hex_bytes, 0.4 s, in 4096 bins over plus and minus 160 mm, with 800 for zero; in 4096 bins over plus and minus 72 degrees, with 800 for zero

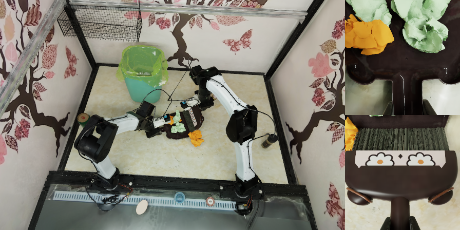R 174 845 543, 9 100 1, -27 1 96, 22. L -56 960 463, 47 87 17, 33 1 -95, 29. Camera 983, 2 86 51, 100 -2 0

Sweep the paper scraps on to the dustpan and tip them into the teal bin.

4036B76797F293B921FFF8008008008027FE802FFF
